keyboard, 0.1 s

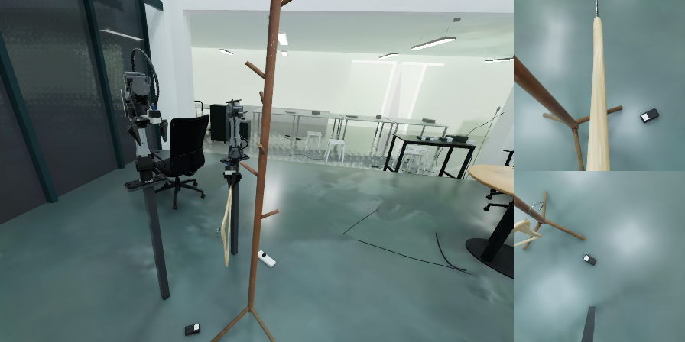R -396 239 837, 32 89 -33, -70 -1 -71, 93. L -118 568 1096, -5 63 -78, -98 11 15, 12. Camera 1417, 2 38 92, 100 -5 0

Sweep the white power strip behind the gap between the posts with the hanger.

L> d6 f12 w7 i2 q1 x12
